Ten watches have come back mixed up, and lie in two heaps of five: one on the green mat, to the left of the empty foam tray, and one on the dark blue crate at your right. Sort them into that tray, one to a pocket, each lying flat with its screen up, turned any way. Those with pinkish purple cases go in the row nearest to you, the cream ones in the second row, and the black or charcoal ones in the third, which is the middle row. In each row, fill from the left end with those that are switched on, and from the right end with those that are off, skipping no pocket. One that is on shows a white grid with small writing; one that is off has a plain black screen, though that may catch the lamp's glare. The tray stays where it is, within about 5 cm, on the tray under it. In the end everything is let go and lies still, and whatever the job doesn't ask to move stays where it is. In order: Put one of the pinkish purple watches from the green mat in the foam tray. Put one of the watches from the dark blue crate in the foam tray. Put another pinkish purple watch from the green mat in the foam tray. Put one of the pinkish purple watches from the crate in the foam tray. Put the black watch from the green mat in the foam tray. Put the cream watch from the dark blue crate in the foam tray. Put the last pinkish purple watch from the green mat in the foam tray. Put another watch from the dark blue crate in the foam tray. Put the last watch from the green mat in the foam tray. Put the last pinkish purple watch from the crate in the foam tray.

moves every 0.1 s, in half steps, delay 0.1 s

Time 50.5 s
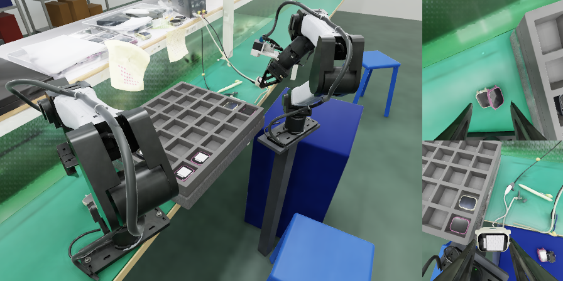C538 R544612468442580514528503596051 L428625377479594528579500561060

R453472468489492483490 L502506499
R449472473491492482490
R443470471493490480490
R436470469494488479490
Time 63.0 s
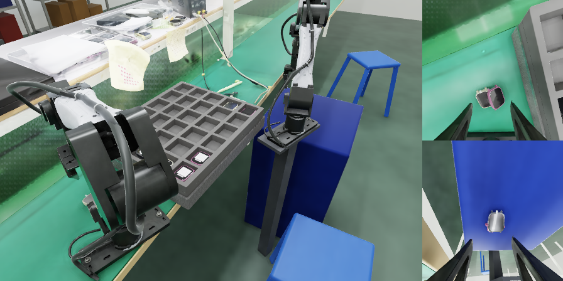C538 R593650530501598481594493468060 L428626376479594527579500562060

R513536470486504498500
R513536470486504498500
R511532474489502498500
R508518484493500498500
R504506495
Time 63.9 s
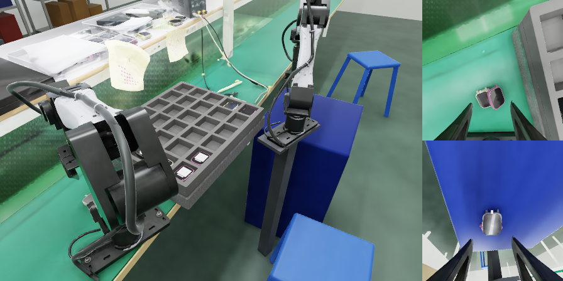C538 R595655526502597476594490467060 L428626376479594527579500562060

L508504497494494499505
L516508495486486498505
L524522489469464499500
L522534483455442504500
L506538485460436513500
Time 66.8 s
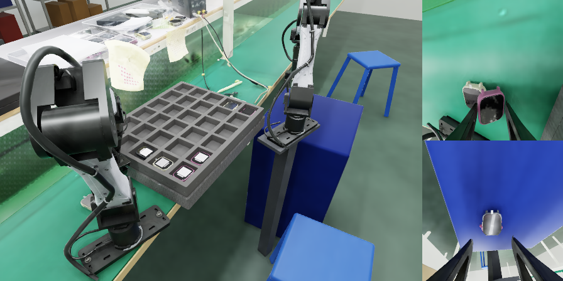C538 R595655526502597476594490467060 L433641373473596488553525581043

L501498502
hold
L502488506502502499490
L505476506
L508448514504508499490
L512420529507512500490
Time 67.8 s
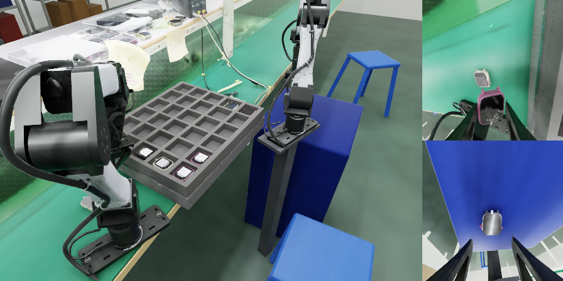C538 R595655526502597476594490467060 L439622376472596492567526570043

L613400579516558488490
L628420581515560486490
L639446583510562487490
L643458582509562486490
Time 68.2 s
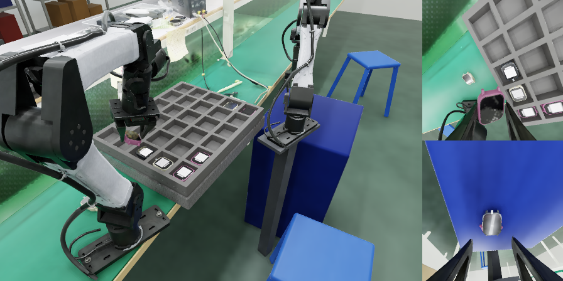C538 R595655526502597476594490467060 L457606388477597510589517541043

L643474585506566485490
L646484592506572485490
L644494594505576486490
L646502592505576486490
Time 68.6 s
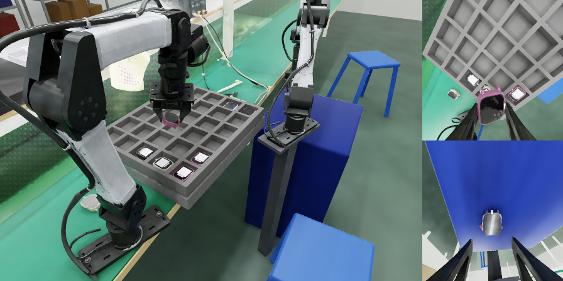C538 R595655526502597476594490467060 L483604405490597521599510502043

L644510594503576488490
L643516592503574488490
L641524596502568486490
L640528594500564487490
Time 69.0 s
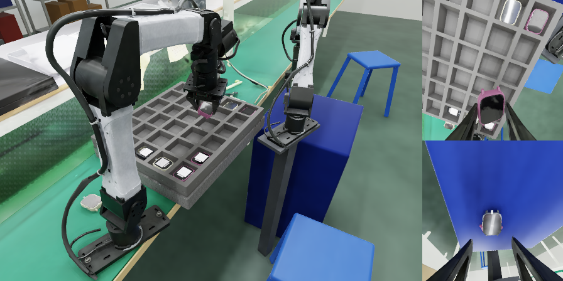C538 R595655526502597476594490467060 L504608421503597524594505467043

L624536584502552489490
L611542573502542489490
L576542543501528492490
L548538524500516493490
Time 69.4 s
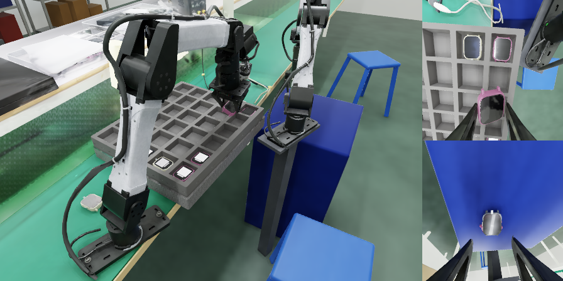C538 R595655526502597476594490467060 L519616433510597523586503449043

L528526507499508496490
L518522501499506496490
L515522496496504498490
L511520492494504499490
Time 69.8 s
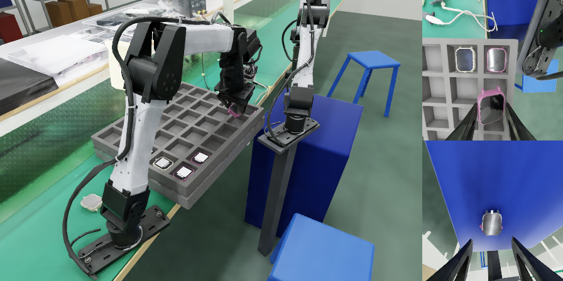C538 R595655526502597476594490467060 L522618436513596525584502445043

L512514493495502496490
L512514493495502496490
L514514495496502498490
L512512496
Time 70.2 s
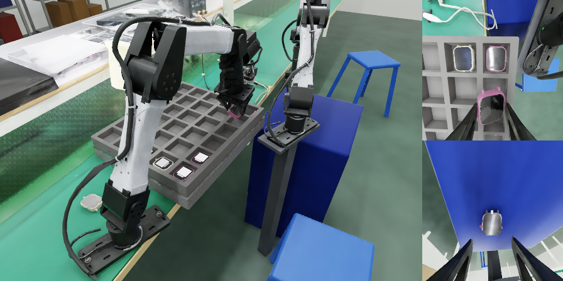C538 R595655526502597476594490467060 L522619435513596524583502445043

L512510496
L508510497
L504506499
hold
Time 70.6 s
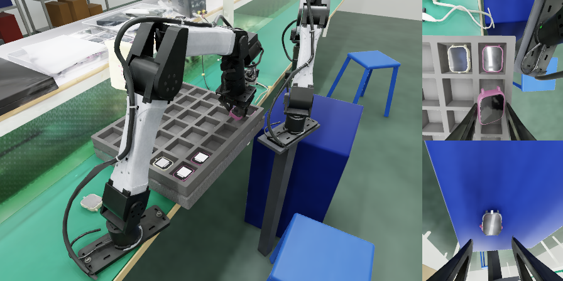C538 R595655526502597476594490467060 L523620435514596523583501444043

hold
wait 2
R500508497 L501502502495500494490
R500516497499500498500 L504506502490502490490
R501530492496500498500 L504510505490502490490
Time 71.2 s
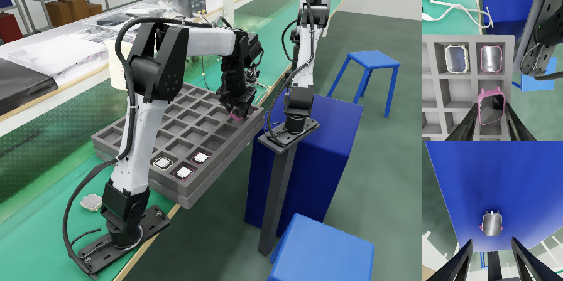C538 R595656526502597476594490467060 L524621434516597520582498443043

R502540489493502498500 L502512506492500489490
R500538487493500498500 L497504510497500492490
R503534490 L494502509
R505522494 L494504505
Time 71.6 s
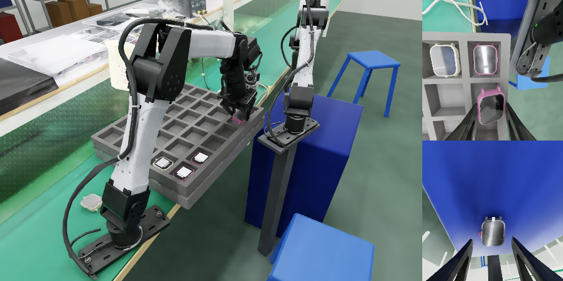C538 R595662525502596474594489467060 L526623434520597517582493443043

R506516495 L491506504
R506508495 L490506503
R506506498 L488506504
R506504498 L488506504
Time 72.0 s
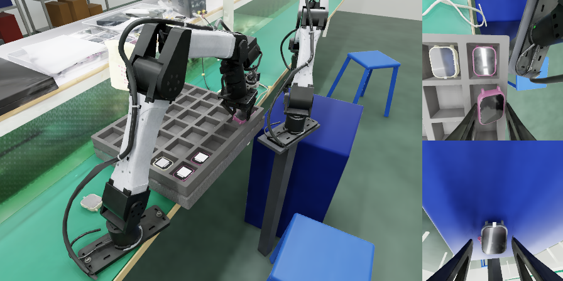C538 R595664524502596473594489467060 L526623434521596517582493443043

R505502496 L488504504
R505502496 L490504503
R506500498 L494502502
R506500501
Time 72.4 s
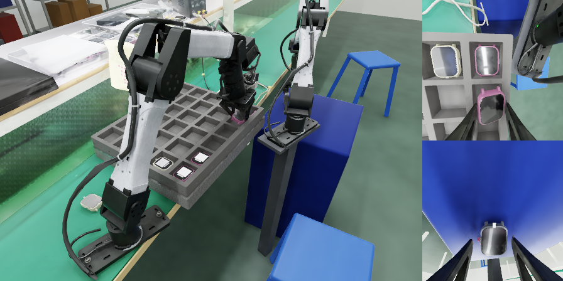C538 R595665524502596473594489467060 L525624434520597517582493443043

hold
hold
hold
hold
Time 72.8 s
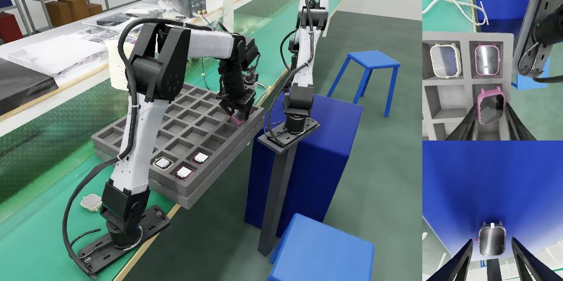C538 R595665524503596473594488468060 L525624434520597516582493443043

hold
R498498501500502500474 L498500501500500500522
R500498503500502500474 L498500501500500500522
R500498503502500499489 L500500500500500500514
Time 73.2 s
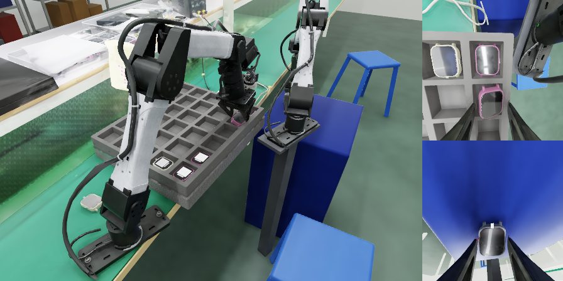C538 R595665523503596473594488467041 L525624435520597516582493443063

R501498504502500499494
R501498502500500500494
R501498502500500500494
R502498503502500499504 L490490497
R501498504 L481480495
R500486503 L440462481500486500500
